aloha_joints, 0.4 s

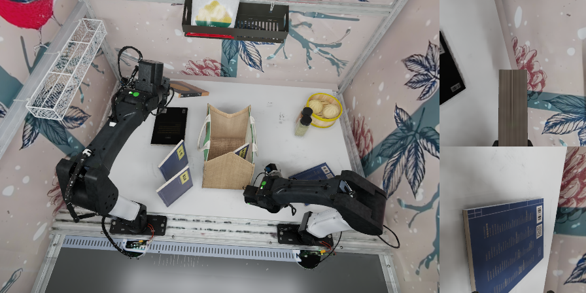R joints 66 83 35 -74 50 51, 160 -266 79, 55 -62 -56, 21 -54 81, 44. L joints -15 84 80 -33 -15 -85, 429 247 277, 80 7 -60, 60 -23 77, 15. Camera -147 23 889, 49 0 -87, 5 -100 3
[-0.255, 1.461, 1.393, -0.581, -0.254, -1.479, 0.16, 1.155, 1.453, 0.616, -1.291, 0.868, 0.899, 0.47]

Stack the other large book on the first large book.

[-0.146, 1.492, 1.156, -0.359, -0.268, -1.238, 0.00, 1.155, 1.453, 0.616, -1.291, 0.868, 0.899, 0.47]
